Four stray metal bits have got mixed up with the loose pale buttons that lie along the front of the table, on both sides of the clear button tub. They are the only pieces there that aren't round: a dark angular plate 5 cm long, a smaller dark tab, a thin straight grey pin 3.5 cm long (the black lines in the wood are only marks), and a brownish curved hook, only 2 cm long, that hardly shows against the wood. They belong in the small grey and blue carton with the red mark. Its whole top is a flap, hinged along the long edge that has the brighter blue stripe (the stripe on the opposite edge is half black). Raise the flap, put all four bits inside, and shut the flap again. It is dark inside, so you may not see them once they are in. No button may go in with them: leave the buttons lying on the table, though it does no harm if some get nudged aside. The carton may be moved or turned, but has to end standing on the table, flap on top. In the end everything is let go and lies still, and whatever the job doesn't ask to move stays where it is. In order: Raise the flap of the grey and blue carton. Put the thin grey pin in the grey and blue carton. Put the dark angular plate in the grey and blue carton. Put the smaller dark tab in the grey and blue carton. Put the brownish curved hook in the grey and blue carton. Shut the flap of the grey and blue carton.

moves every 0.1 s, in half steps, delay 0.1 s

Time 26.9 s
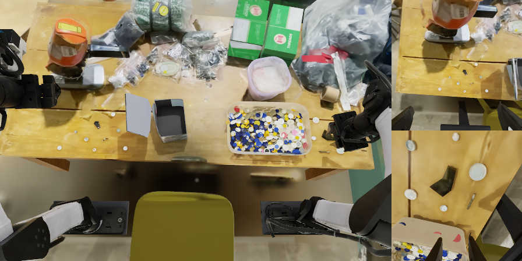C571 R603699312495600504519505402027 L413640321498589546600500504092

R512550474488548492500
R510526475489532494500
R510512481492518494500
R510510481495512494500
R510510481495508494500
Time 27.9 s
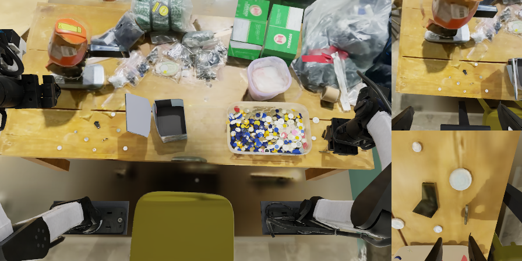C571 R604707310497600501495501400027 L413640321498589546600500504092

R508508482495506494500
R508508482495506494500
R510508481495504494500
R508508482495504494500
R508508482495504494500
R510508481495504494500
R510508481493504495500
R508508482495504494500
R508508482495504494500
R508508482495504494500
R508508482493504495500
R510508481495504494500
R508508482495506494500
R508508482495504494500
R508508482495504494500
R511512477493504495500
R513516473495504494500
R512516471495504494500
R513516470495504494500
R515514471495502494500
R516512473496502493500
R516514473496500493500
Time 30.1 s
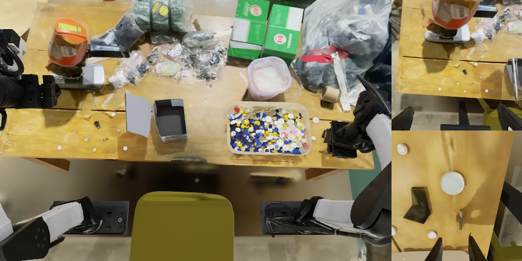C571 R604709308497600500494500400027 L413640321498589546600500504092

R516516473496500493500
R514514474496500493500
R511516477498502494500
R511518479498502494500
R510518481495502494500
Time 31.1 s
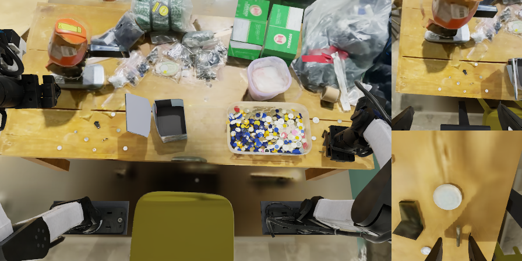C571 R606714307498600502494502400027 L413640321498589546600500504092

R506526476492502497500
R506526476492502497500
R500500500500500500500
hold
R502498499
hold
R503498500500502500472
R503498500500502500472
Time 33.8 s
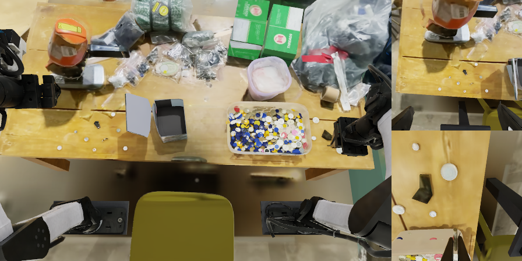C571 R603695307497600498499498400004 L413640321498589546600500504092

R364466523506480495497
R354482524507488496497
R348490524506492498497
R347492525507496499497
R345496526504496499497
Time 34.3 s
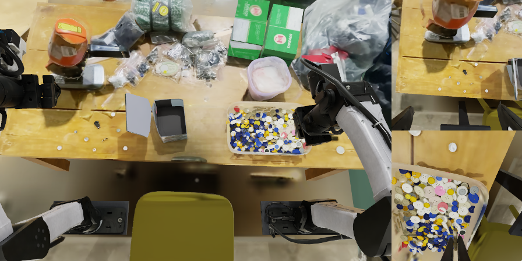C571 R572689313498600500522501402004 L413640321498589546600500504092

R344500528504496499497
R345500529506496500497
R345500529507494502497
R344498528507492502497
R341500528508490503497
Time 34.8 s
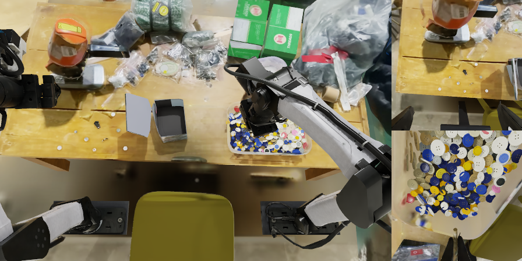C571 R535689320496600502536503407004 L413640321498589546600500504092

R342500526510488502497
R343502523510488502497
R344502525510486502497
R347502522508484501497
R363504519508486501497
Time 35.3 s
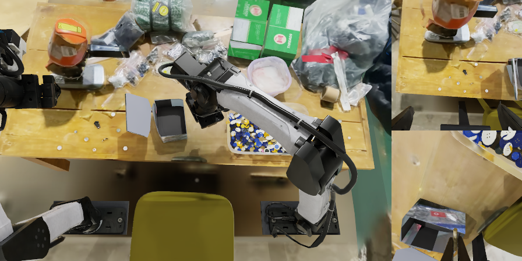C571 R502689326491599506546509412004 L413640321498589546600500504092

R377504517508486501497
R420512509503492495497
R453520507499496490497
R480518501499500490497
R489512499503500495497
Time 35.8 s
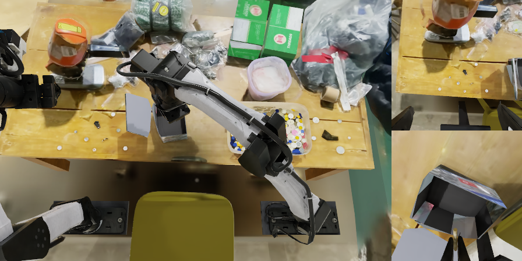C571 R483691329492600504553508416004 L413640321498589546600500504092

R495504494505500496497
R496500493505500496497
R498502491503500495497
R498502491
R496502493
R498504491
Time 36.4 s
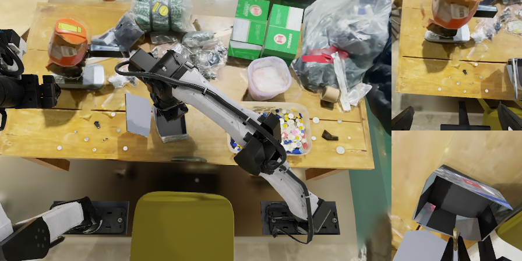C571 R482692330492600505553508416004 L413640321498589546600500504092

R498504491
R498504491
R498504491
R498504491
R498504491
R498504491
R498504491
R498504491
R499504496
R502504499
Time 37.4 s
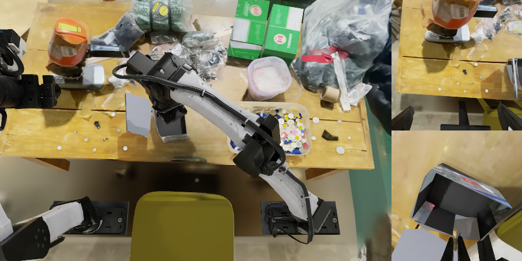C571 R482692329493600506554509416004 L413640321498589546600500504092

R501504502
R501504502
R500504500
R500504500
R500504500
hold
R500504500
R498514504
R495524507
R495548507
R495572510
R504584502495502497497
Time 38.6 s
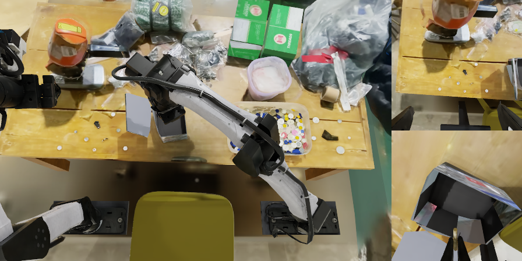C571 R480695330493599507554510416004 L413640321498589546600500504092

R509580498495502497497
R513558497
R511534498
R507512499
R507500499
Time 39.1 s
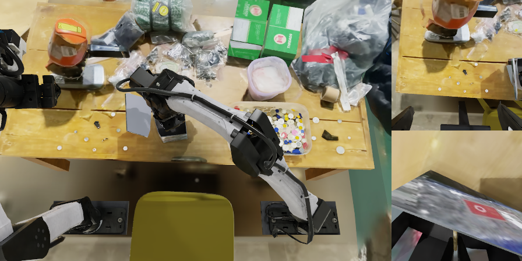C571 R481710330496600505554507416004 L413640321498589546600500504092

R506492500500502503514
R504492502500500503509
R504492502500500503506
R506496500
R504496499
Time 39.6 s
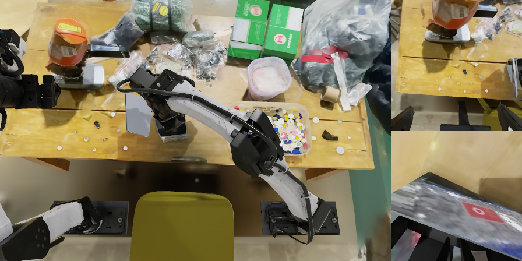C571 R481710330496600505554507416010 L413640321498589546600500504092

R506496500
R501482502500502503500
R498468504500502506500
R495430507504502510500
R494396508506502513500
R511374506509504516500
R525362507511508519500
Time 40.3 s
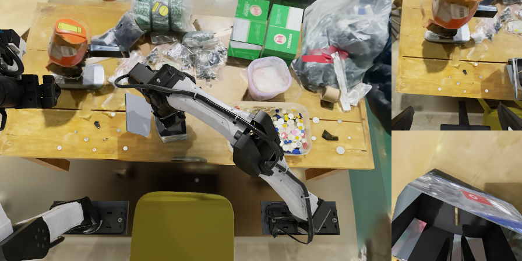C571 R481703330495600506554507416011 L413640321498589546600500504092

R585390500506516513500
R635420493501524510500
R673456497495530504537
R680480496493530501537
R672492490492528499517
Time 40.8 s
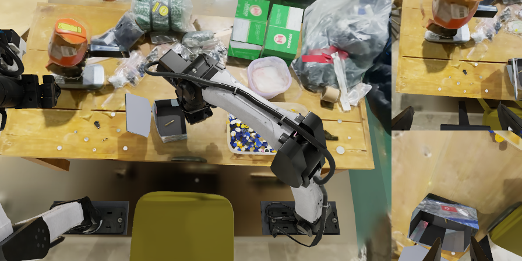C571 R507689329495600507541508409047 L413640321498589546600500504092

R668496486492526499500
R665494486493524501500
R665494486494522502500
R665496486498530504500
R664498484500538506500
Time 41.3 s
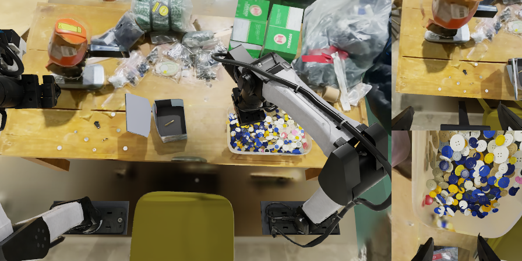C571 R541691327501600501520501402047 L413640321498589546600500504092

R663500483500546506500
R661502484501550504500
R660504482501552504500
R660506482501552504500
R659506481503552503500
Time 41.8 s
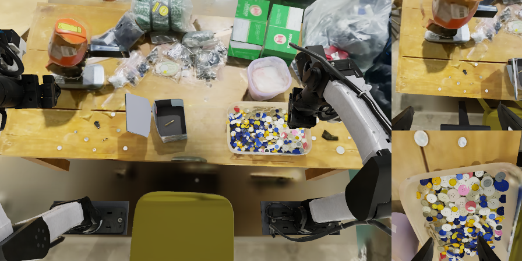C571 R581692324501600498476498403047 L413640321498589546600500504092

R656506481503550503500
R629520483501544502500
R603536487501538502500
R559564491498530501500
R528582486496524501500
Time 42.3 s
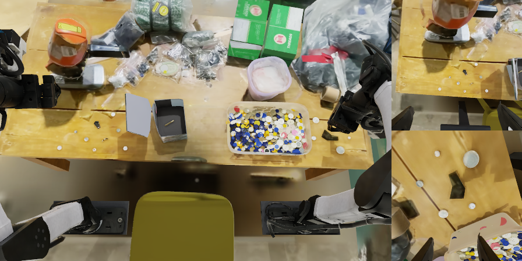C571 R607695323501600500447501415047 L413640321498589546600500504092

R507578481494520502500
R503562479494520502500
R503536482496514501500
R504520483497510500500
R505512485498508501500
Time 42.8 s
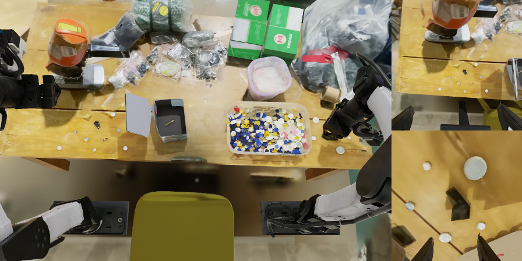C571 R609706322501600499440499420047 L413640321498589546600500504092

R505510488
R505510488
R504510486
R504510486
R504510486
R505510488
R505510488
R502506490
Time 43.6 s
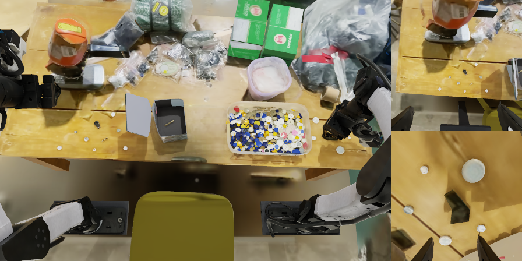C571 R609707322501600498438499422047 L413640321498589546600500504092

R501506492
R501506492
R501506492
R502504493
R502504493
R500504494
R500504494
R502504493
R500504494
R502504493
R500504494
R500504494
R502504493
R502504493
R502510490
R504514486
R502514485
R502512485
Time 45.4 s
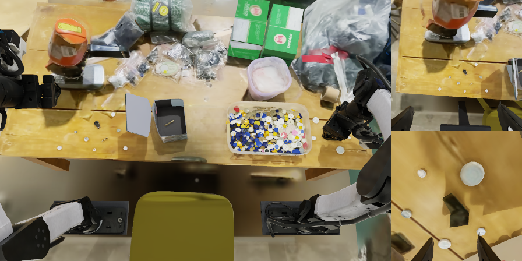C571 R609708321500600498437499422047 L413640321498589546600500504092

R504514486
R505514485
R502514485
R502516487
R502514490
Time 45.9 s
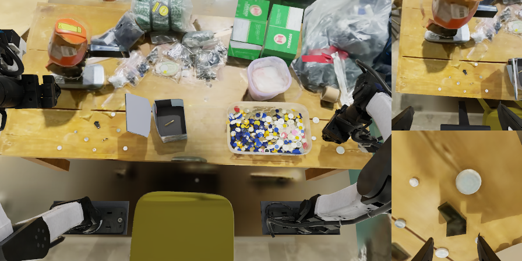C571 R610711319500600498436499423047 L413640321498589546600500504092

R502516490
R501518492
R499520490
R499522490
R499522490
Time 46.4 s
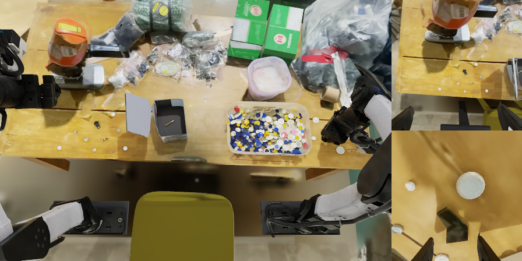C571 R610713319501600499436500423047 L413640321498589546600500504092

R499522490
R499522490
R499522490
R500500500500500500500
hold
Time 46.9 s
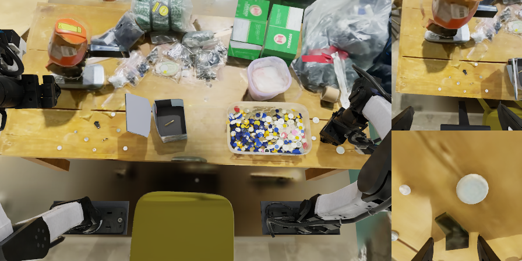C571 R610715319501600499436500423047 L413640321498589546600500504092

R500498500
hold
R503498500500500500460
R503498500500500500460
R504498502502500499471
R504498502502500499471
R503498500502500499471
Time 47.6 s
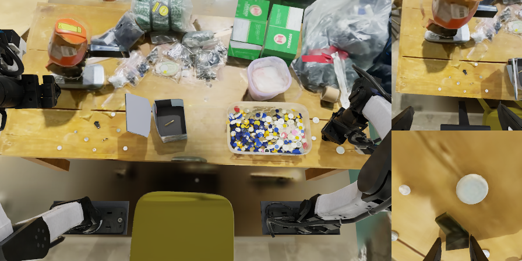C571 R610715319501600499436500423030 L413640321498589546600500504092

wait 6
R503484500500498500490
R503472500
R504434505501490502490
R506396513506484500490
R496370522513476499490
R483364526514472501490
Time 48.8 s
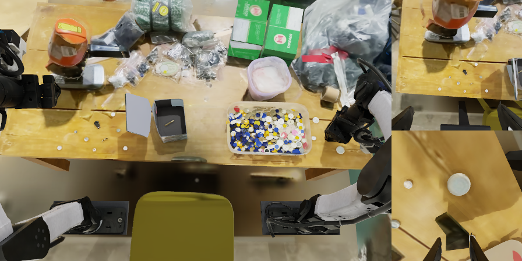C571 R609706317499600494439494421030 L413640321498589546600500504092

R430398524514456504490
R382430529514440507490
R341460525511432509490
R331472523511436512490
R326478520511438512490
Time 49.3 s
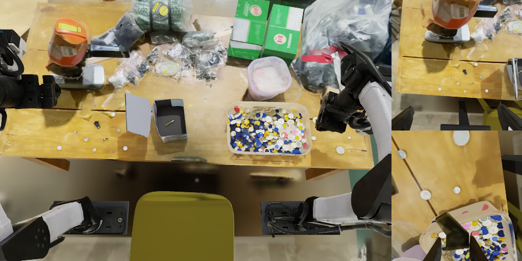C571 R591692321500600497468497405030 L413640321498589546600500504092

R325480515509442513490
R324480518509444513490
R324486518506446513490
R323494517503452513490
R322496515503460513490
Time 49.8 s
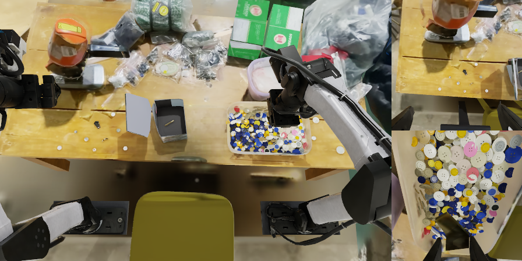C571 R555690324496600500513500401030 L413640321498589546600500504092

R322494515503468513490
R321494513502474514490
R321496511501478513490
R321496508501478513490
R322496507499478511490
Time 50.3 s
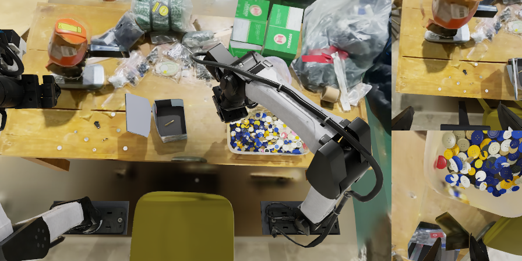C571 R518690329491600503537506407030 L413640321498589546600500504092

R326498501499478511490
R341500501499480511490
R357500498498482510490
R401508496497488508490
R435518496497492508490
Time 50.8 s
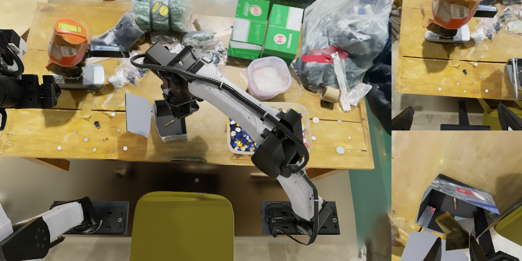C571 R486689331486599503550510414029 L413640321498589546600500504092

R470514489494496505490
R481506487495498504490
R484504488494498502490
R487504485494498502490
R485504486494496502490
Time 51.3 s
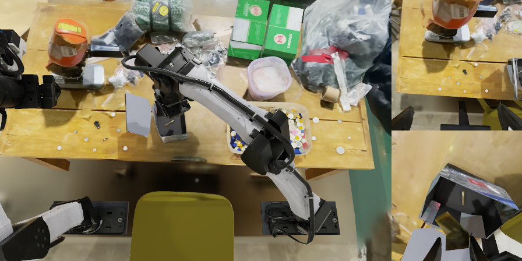C571 R482691332485599504551511415029 L413640321498589546600500504092

R487506485494496502490
R487506485494496502490
R487506485494498502490
R488506484493498501490
R488506484493498501490
R485506486494496502490
R485506486494496502490
R487508485494496502490
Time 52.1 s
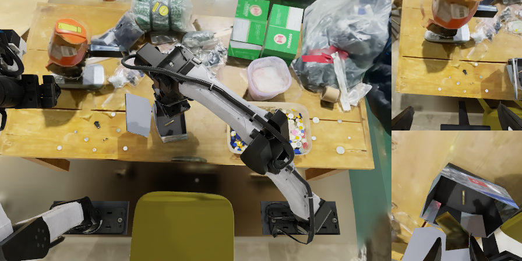C571 R482691332485599504551511415029 L413640321498589546600500504092

R487508485494498502490
R488508484494498502490
R490508482493498501490
R490508482493496501490
R490508482493496501490
R488508484493496501490
R488508484494498502490
R487506485494498502490
R490508482493498501490
R490508482493496501490
R490508482493496501490
R488508484494496502490
R484518479490496501490 L500500500500500500460
R483528475487496498490 L500500500500500500460
R478550472486496496490 L500500500500500500466
R474568470485496498490 L500500500500500500484
R479578470487496498490 L500500500500500500493
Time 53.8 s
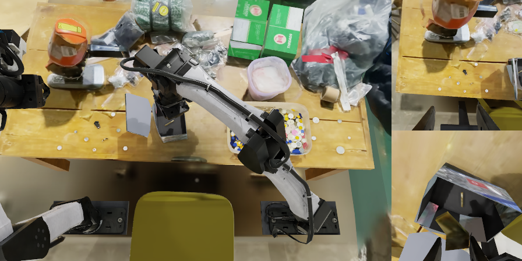C571 R481694332486599502552509415029 L413640321498589546600500504040

R485588473487498498490
R493576474489498496490
R493554474490498498490
R493534477492498499490
R492520478493498501490
